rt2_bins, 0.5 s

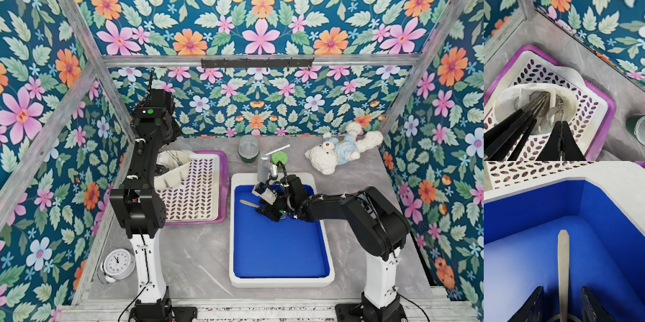R 366 0 23, 31 71 -63, 91 -42 -2, 37. L 533 332 228, 51 18 -84, 54 -83 15, 2. Camera -109 70 892, 63 0 -78, -1 -100 -1

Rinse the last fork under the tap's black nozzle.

0 128 128 125 128 128 128 152 130 129 114 125 131 128 255
